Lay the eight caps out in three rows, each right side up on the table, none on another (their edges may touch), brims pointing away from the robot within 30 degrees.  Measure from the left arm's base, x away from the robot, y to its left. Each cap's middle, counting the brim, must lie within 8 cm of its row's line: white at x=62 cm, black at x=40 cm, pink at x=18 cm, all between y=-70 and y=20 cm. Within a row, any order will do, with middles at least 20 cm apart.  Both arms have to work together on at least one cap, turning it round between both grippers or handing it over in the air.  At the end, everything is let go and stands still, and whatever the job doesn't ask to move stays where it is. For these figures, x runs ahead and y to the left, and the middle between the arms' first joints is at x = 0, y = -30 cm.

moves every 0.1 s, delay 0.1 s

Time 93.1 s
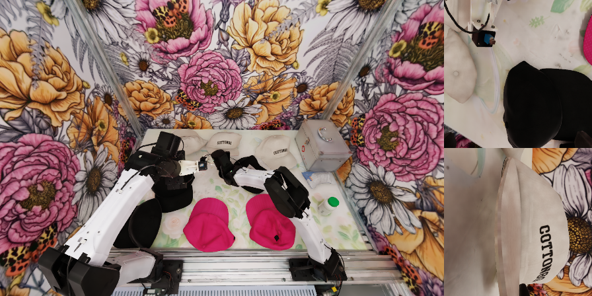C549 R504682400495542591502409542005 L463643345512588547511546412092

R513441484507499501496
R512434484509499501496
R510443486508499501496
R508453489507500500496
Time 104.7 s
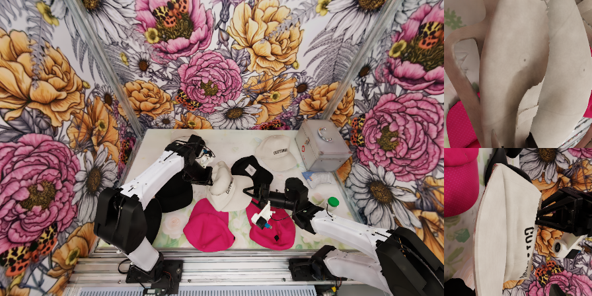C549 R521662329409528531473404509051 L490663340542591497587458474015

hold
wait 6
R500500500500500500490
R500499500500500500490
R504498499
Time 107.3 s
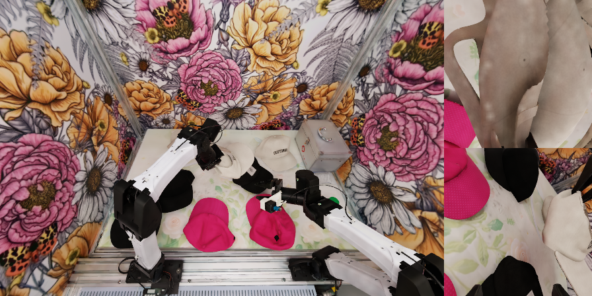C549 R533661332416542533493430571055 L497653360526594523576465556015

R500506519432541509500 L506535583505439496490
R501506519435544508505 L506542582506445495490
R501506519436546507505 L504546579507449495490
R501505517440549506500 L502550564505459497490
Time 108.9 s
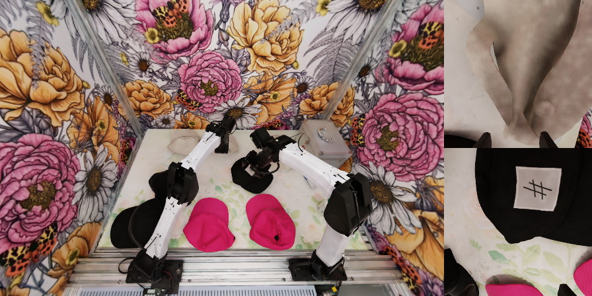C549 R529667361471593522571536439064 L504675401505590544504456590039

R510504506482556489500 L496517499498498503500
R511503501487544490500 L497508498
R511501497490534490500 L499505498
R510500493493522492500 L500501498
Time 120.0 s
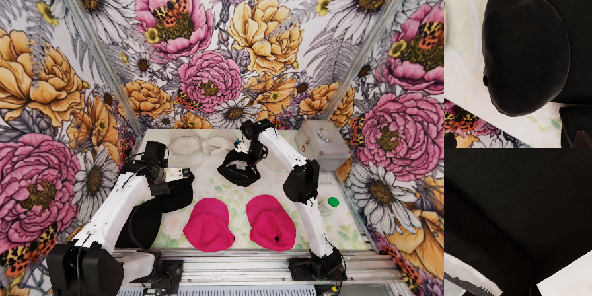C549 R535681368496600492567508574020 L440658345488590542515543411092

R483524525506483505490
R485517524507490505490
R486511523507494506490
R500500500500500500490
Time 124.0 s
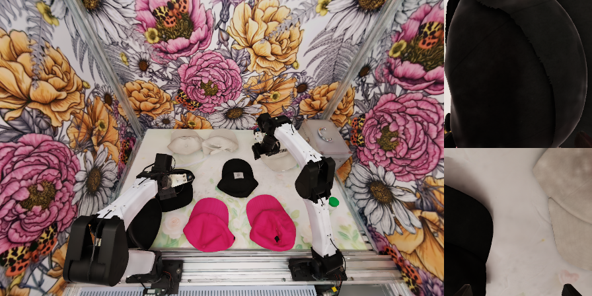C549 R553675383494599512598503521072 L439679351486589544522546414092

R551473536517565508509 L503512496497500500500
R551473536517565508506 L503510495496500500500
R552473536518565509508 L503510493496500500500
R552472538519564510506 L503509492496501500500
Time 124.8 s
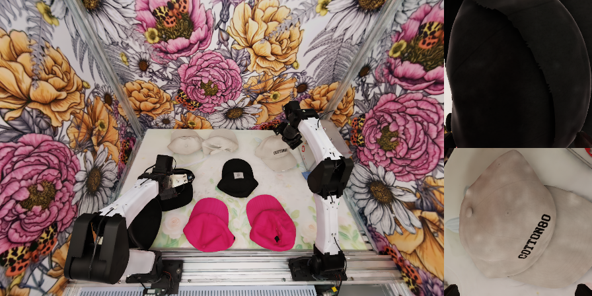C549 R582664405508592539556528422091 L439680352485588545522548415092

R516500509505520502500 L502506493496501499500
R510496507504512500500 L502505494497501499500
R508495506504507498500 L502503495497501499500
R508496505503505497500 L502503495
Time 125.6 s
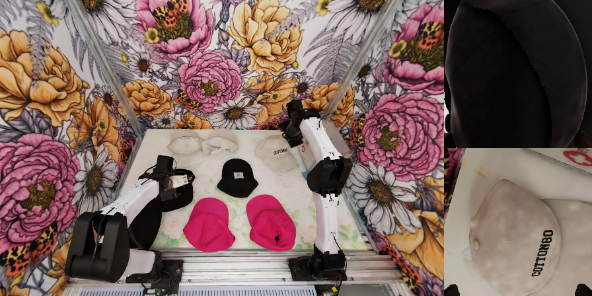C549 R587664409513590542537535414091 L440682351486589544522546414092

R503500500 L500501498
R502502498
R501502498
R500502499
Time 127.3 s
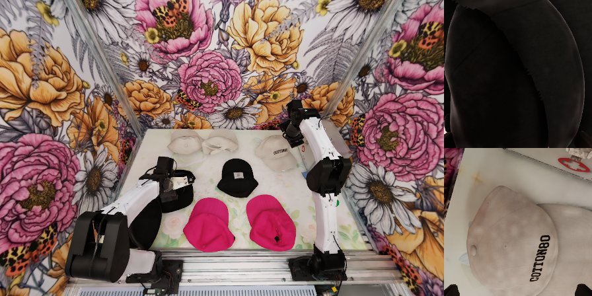C549 R588664409515590541537533413091 L440684349487590542522544413092

L502506492501499501486
L502505493502499501477
L501504494503498500483
L500504495503498500475
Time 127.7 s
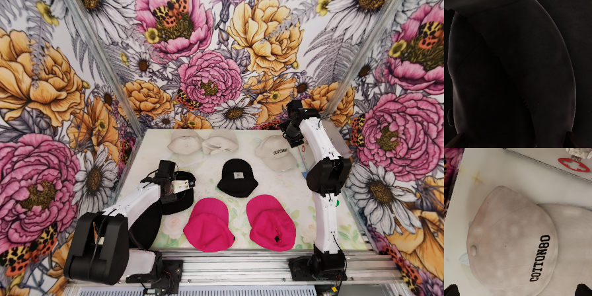C549 R588664409515590541537533413091 L441687345487591539520541411064

L500501499505498500484
L499500502505498500477
L499496507506498500484
L500494510506498500460
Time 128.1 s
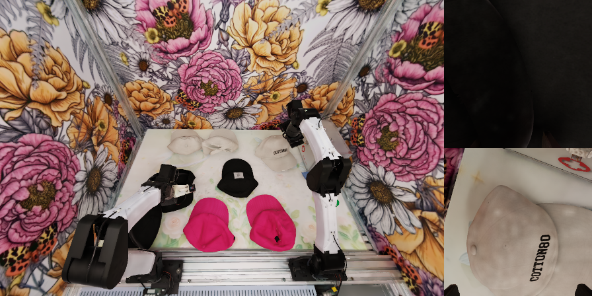C549 R588664409514590541537534413091 L441689342486591539520541411038

L500496507505498500465
L500499503503498499478
L500499503503498499478
L500499503503498499478
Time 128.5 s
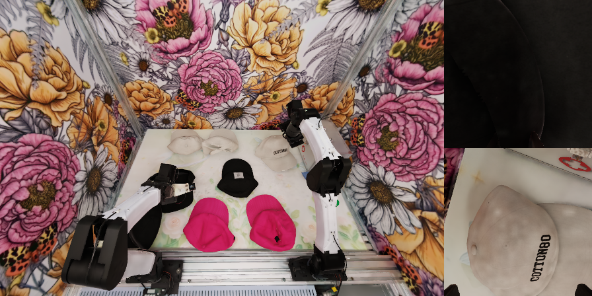C549 R588664409514590541537534413091 L441688344486590541520543412022

L500499503503498499490
L500499503503498499490
L500499503503498499490
L500499503503498499490
L500499503503498499490
L500499503503498499490
L500499503503498499490
L500499503503498499490
L500499503503498499490
L500499503503498499490
L500499503503498499490
L500499503503498499490
L500497503503498499490
L500494503503498499490
L500484503503498499490
L500474503503498499490
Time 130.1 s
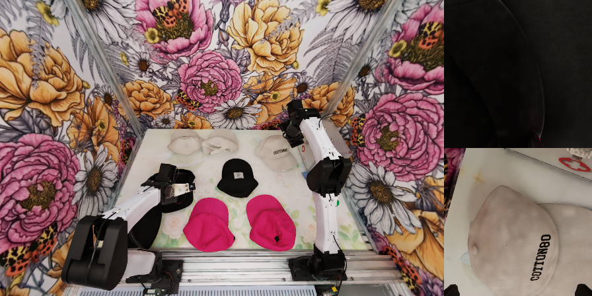C549 R588664409514590541537534413091 L441688343486591540520542412022

L504457506503494497490
L508441513506491495480
L519424525508481489483
L528414532510473484483
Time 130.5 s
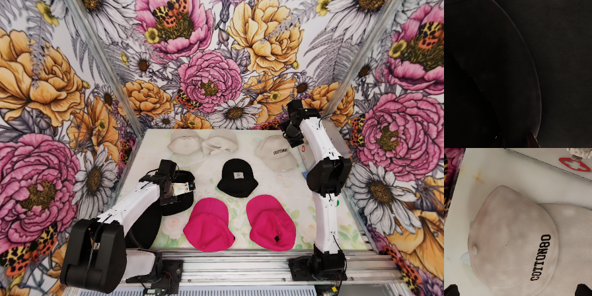C549 R588664409514590541537534413091 L443681340487594531524533409017

L538413533507462480484
L543421530502454477490
L540434526498446476490
L535442523497441476490
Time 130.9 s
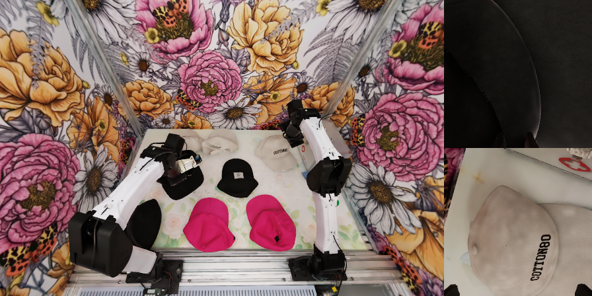C549 R588664409514590541537534413091 L458655350496596527561524424016

L525457521497436478490
L519468522498433479490
L513479523499431480490
L511484526500430481490
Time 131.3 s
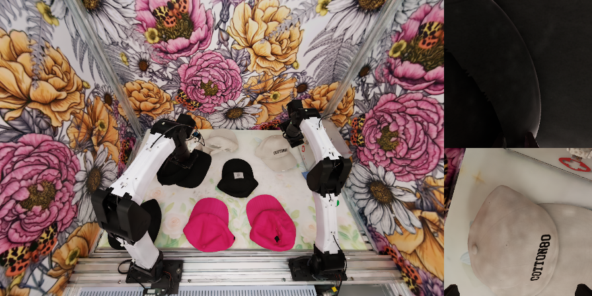C549 R588664409514590541537534413091 L466647354499599516593506464016

L510486529501430482490
L509486533502429483490
L504494534501429485490
L499502534499429488490
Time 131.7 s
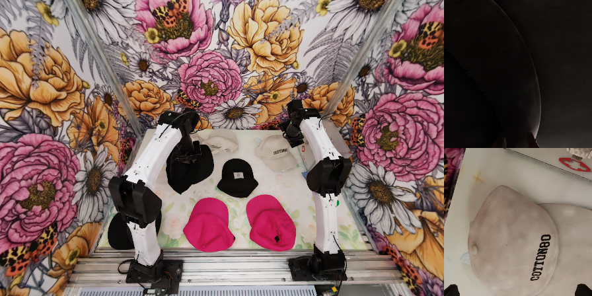C549 R588664409514590541537534413091 L471647360506600508593492535016

L489517533496429491490
L481527534494429494490
L476537533492430497490
L475540534492430499490
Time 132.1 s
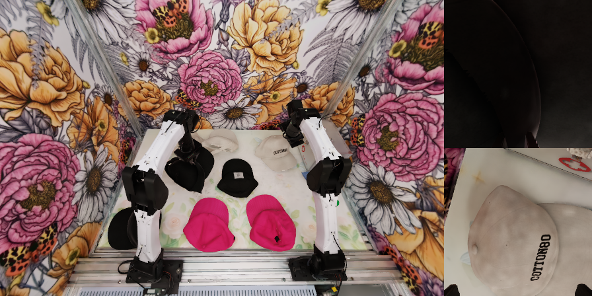C549 R588664409514590541537534413091 L468658365509600495551500586016

L477542534492435502490
L478542533492439504490
L482540529493451506490
L485538523493461507490
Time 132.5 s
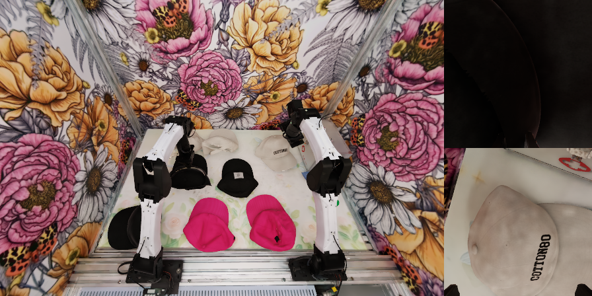C549 R588664409514590541537534413091 L462676371511598482496518598016

L489528516495475507490
L492520511496485506490
L492507506498491505490
L491500504499494504490
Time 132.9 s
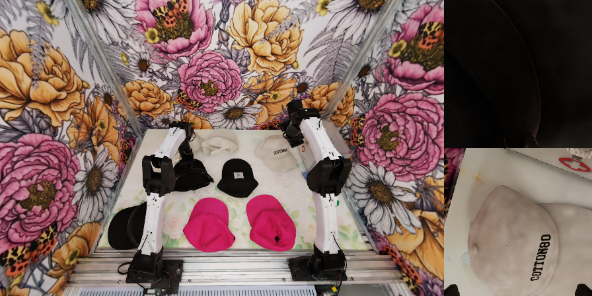C549 R588664409514590541537534413091 L461687375511597477478524594016

L491496500499496503490
L491496499499497503490
L491499498498498503524
L491503498498498503524
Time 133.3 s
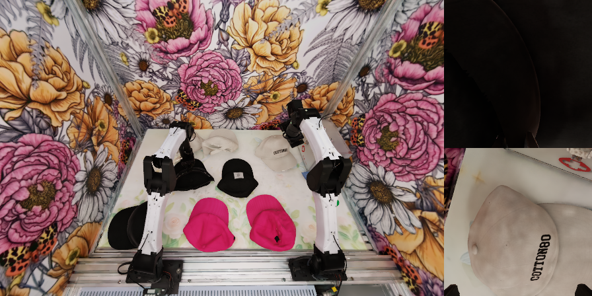C549 R588664409514590541537534413091 L462687376511597478476524594018

L491507498498498503520
L490510498498498504500
L490510498498498504500
L490509498499498504500
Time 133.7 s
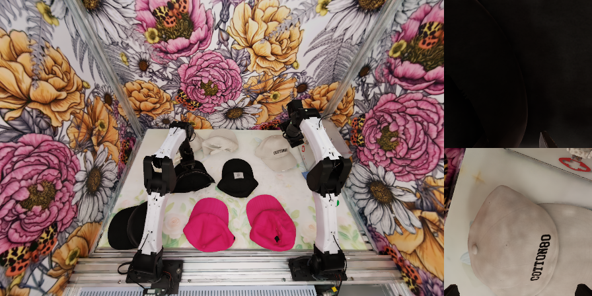C549 R588664409514590541537534413091 L462687376512597478476524594038

L491509499499498504500
L491509500499498504500
L491509503500498504500
L491509503500498504500
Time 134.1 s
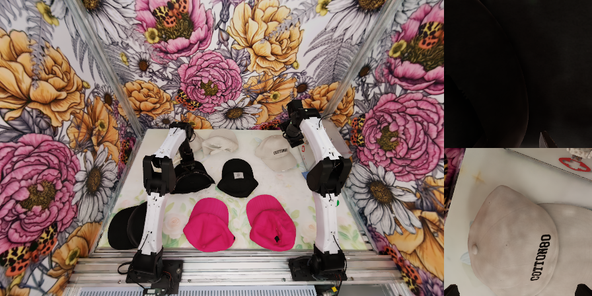C549 R588664409514590541537534413091 L462687375512597477476526594038

L491509503500498504500
L491508503500498504500
L491508503500498504500
L491508503500498504500
L491508503500498504500
L491508503500498504500
L491508503500499504500
R500505503 L491504503501499503500
R500510506500500499500 L491500503502499503500
R499521512500501498500 L492487503505499503500
R499533518500502498500 L492474504509499502500
R501544519498503497500 L493461506515499501510
R503551518497503497500 L494449510521500500510
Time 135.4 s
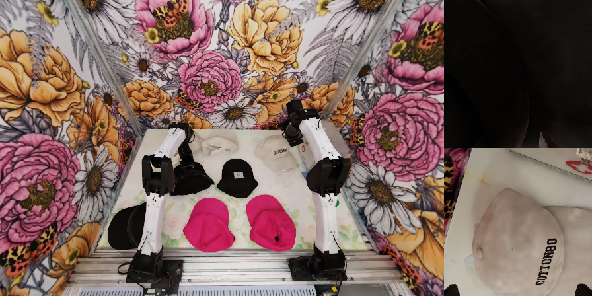C549 R588667412515589543536535414091 L460687372511596475474527593043

R503546511496502497500 L497450515522500499505
R503537507497502498500 L499457520520500499500
R503533503496502498500 L500470521516500499500
R503535501496501498500 L500479518513500499500
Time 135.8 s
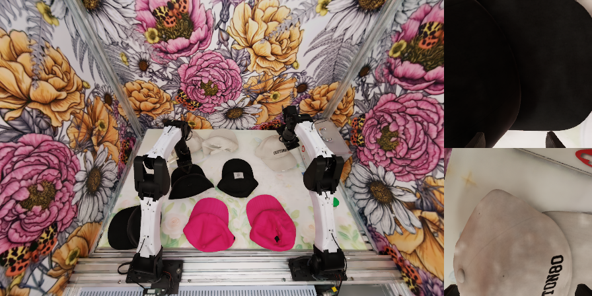C549 R589676414516590540536533413091 L459679371511598483474519595048

R504537500495501498500 L500480517512500499500
R504538498495501498500 L500480516512500499500
R504527501498501498500 L500480514510500500500
R504527498497501498500 L499481511509500500500
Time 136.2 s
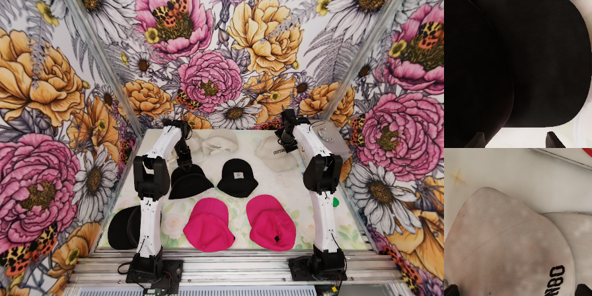C549 R589683415517590540536532412091 L460678374511599488474515596048

R504522496496501498500 L500486507506500500500
R503516495496501498500 L500493504503500500500
R503513494496501498500
R503513493495501498500
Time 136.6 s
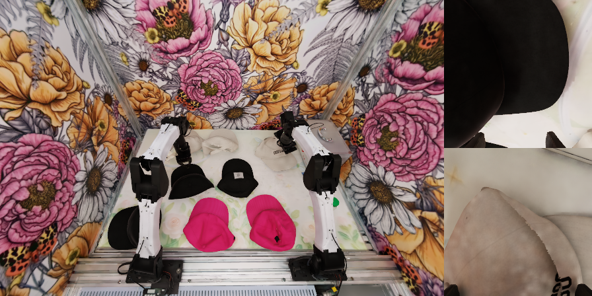C549 R589685415516590540536533413091 L459674376511599494474509596048

R504514493495501498500 L500503499
R504514492495501498500 L500503499
R504513492495501498500 L500504499
R503513492495501498500 L500503499
R503510494496501498500 L500503499
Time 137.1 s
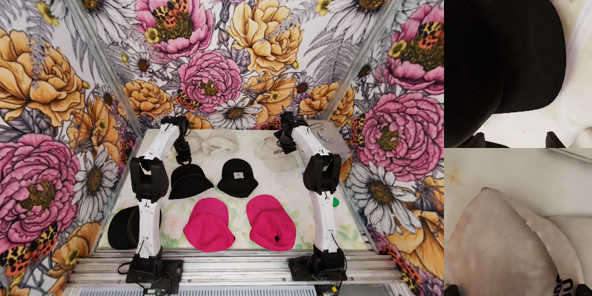C549 R589685415517590540536533413091 L459673376511599494474508596048

R502510494496501499500 L500503499
R502510494496501499500 L500504499
R501510495496500500500 L500504498
R500510495496500500500 L500504498
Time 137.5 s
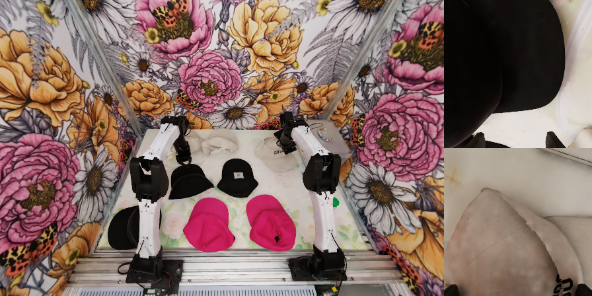C549 R589685415518590540536532412091 L460673376511599495474508596048

R500509496497500500500 L500504498
R500508496497500500500 L500504498
R500507496 L500504498
R500507496 L500504498
R500507497 L500503498
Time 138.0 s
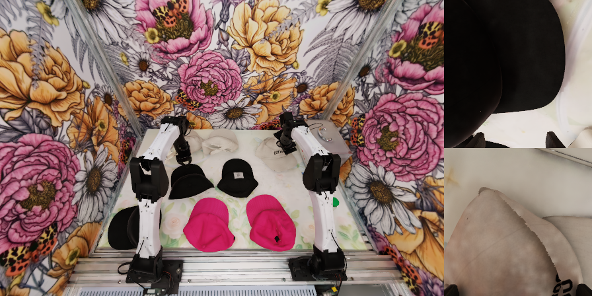C549 R589686415518590539536531412091 L460674376511599494474508596048

R500507497 L500502498
R500506497 L500502498
R499505497 L500501498
R499503498 L500501498
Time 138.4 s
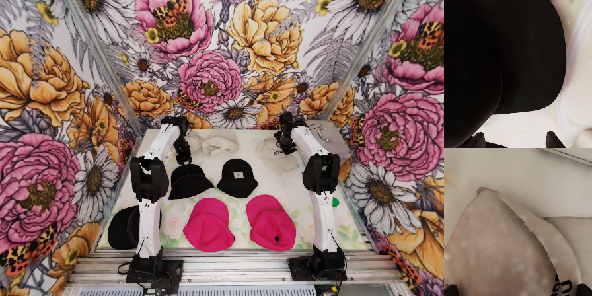C549 R589687415519590538536530412091 L459674376511599494474509596048

R499502498
R499502499
R499502499
R499501499
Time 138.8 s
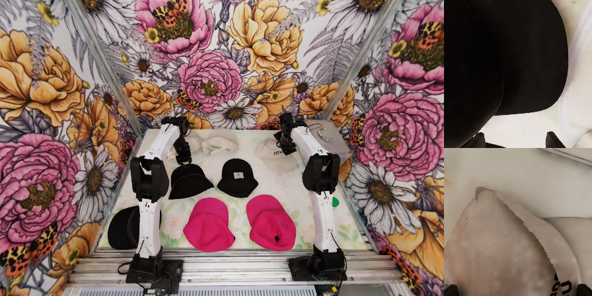C549 R589687414519591538536530411091 L459674376511599493474509596048

R499501499
R499501499
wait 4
R500504497
R501507495
R502507494
R502503496
R502502497502500501486
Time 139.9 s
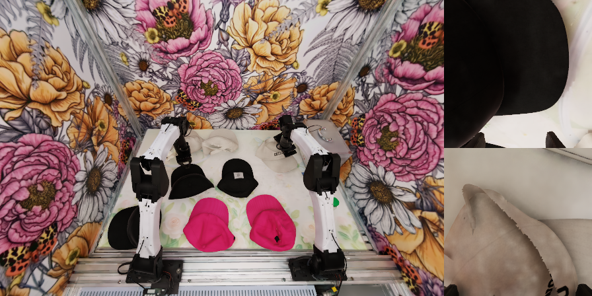C549 R590690412520591536536527411092 L459674376511599493474509596048

R503502497502500501486
R503500498503499501476
R503500499503499501481
R502500501504499501475
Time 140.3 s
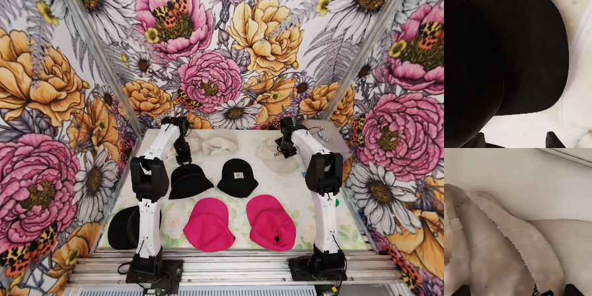C549 R591691409520592534535526410069 L459674376511599493474509596048

R502502503504499501484
R500501505504498501477
R499496510506498501484
R498492516508498502460
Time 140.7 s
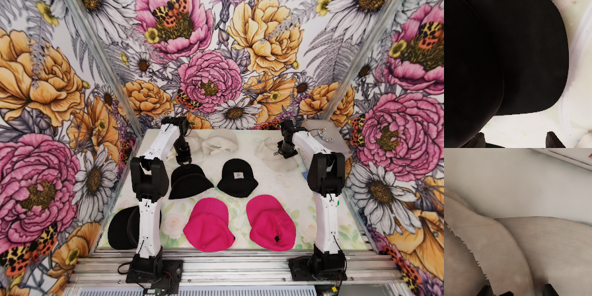C549 R592694405520593531535523409034 L459674376511599493474509596048

R498493513507498501466
R499493513507498501468
R499493513507498501468
R499493513507498501468
R499493513507498501490
R499493513507498501490
R499493513507498501490
R499493513507498501490
R499493513507498501490
R499493513507498501490
R499493513507498501490
R499493513507498501490
R499493513507498501490
R499493513507498501490
R499494512505499500490 L500491500
R499495511503499499490 L500483499
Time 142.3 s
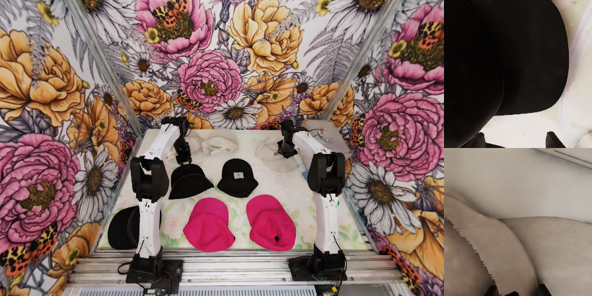C549 R592694405520593531535523409032 L459674375511599493474510596048

R499495508499499498490 L493467493505508498508
R498497506496499497490 L487457486508515497508
R498494504496499496490 L472462469508530495511
R499492502497499496471 L461463459509543493507
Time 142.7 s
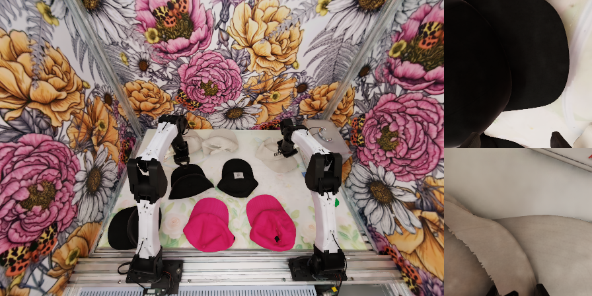C549 R592694404522595524535516408029 L456667371512599493484509598058

R501481500499499497472 L452475451509554491509
R501471499500499498472 L450487452510561490505
R495454498503494498490 L451496452511564488508
R489438503507488499474 L452497453513565486506
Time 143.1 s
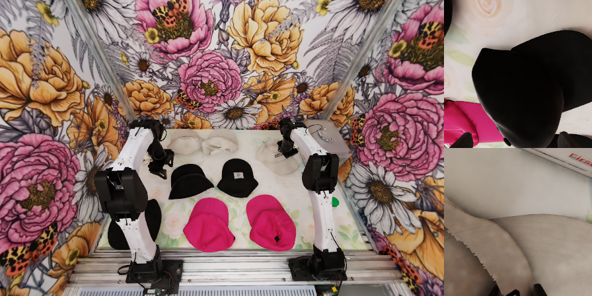C549 R593693399524596514536505407025 L438662350517597486531508595069

R475418509513474500476 L451496454517563484509
R463400514518462501478 L451495453520561484506
R450383518524450501481 L451495450523557484508
R443371521529441501483 L452495449525554484505
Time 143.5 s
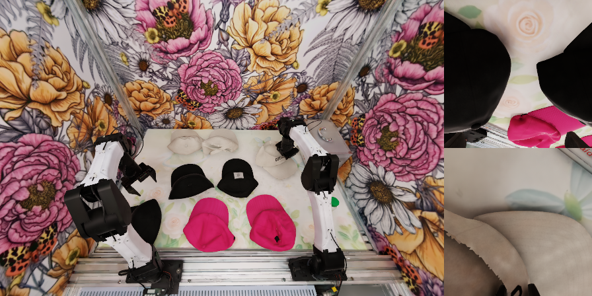C549 R585685393518598511561497421016 L420663332527595486572490568079

R443371522531436500484 L457495453527549486507
R446378521531434499485 L462495457527544488505
R454396517528433496486 L475495470524536492500
R460412513525432494490 L484494481521529495500
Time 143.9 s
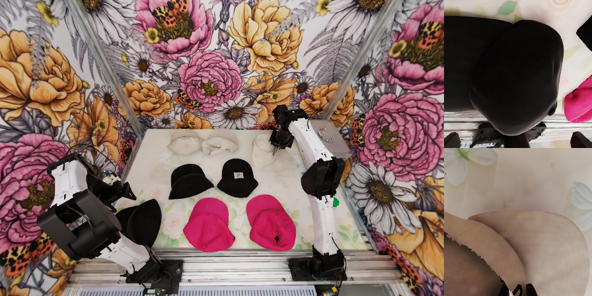C549 R568664393504597525595504470014 L404663315537593493587468537086

R465425510523430492490 L495494493516520497500
R468432510524429492490 L501494500512514498500
R470445510523428491490 L504494504508508499500
R470455509522428491490 L504494504507505500500
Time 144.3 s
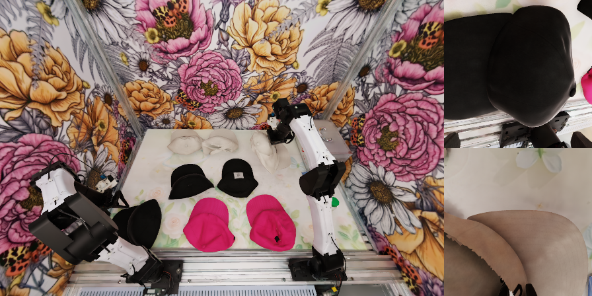C549 R562658389492597524594499535014 L402663313539592495591463520086

R475465509521429493490 L503494504506503500500
R480477511520430495490 L503494504505502500500
R491499510514432497490 L502494504504501500500
R498511512512433499490 L501496503
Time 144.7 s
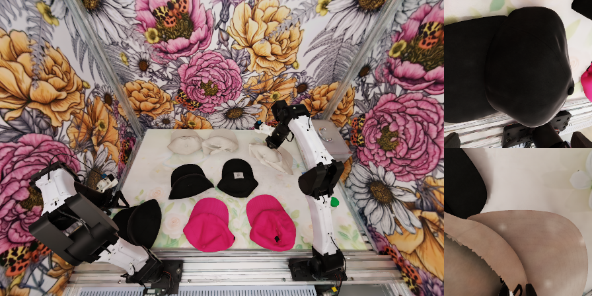C549 R558663383484598512552498585014 L403663313539592497591462516086

R505522516510439503490 L500498502
R508531517508444506490 L499498501
R503529520510454508490 L499499501
R498522523512463509490
